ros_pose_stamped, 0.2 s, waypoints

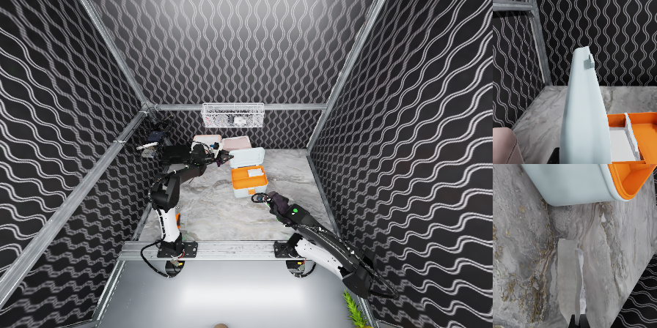R 218 -223 149, 70 -7 -71, 65 -36 67, 1. L 457 35 251, 18 -98 0, -98 -18 -9, 24. Camera -119 -57 879, 63 0 -78, 0 -100 0
right_pose: {position: {x: 0.2179, y: -0.2235, z: 0.1494}, orientation: {x: 0.771, y: 0.512, z: 0.292, w: 0.242}}
right_gripper: {position: 0.0009}
left_pose: {position: {x: 0.4573, y: 0.0350, z: 0.2513}, orientation: {x: 0.521, y: -0.477, z: 0.565, w: 0.426}}
left_gripper: {position: 0.0241}

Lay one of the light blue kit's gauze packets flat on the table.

right_pose: {position: {x: 0.1962, y: -0.2086, z: 0.1048}, orientation: {x: 0.781, y: 0.478, z: 0.304, w: 0.262}}
right_gripper: {position: 0.0000}
left_pose: {position: {x: 0.4581, y: 0.0349, z: 0.2454}, orientation: {x: 0.535, y: -0.470, z: 0.558, w: 0.426}}
left_gripper: {position: 0.0208}
